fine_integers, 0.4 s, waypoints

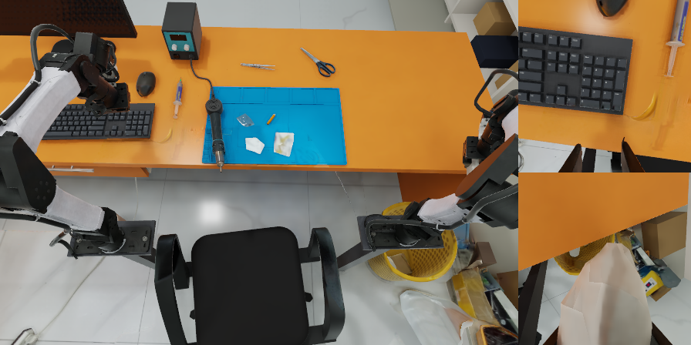R 162 -605 106, -8 -34 -94, -29 -89 35, 56. L 333 378 152, 33 3 -94, 12 -99 0, 29. Camera -185 15 841, 42 -2 -91, -2 -100 1
16168,-60461,10575,27492,-4344,-302,5618,33338,37759,15223,-30773,-1806,-5221,2920

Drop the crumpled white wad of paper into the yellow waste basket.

10191,-63465,8357,26998,-7132,-1424,4288,33359,37777,15199,-30761,-1816,-5220,3008
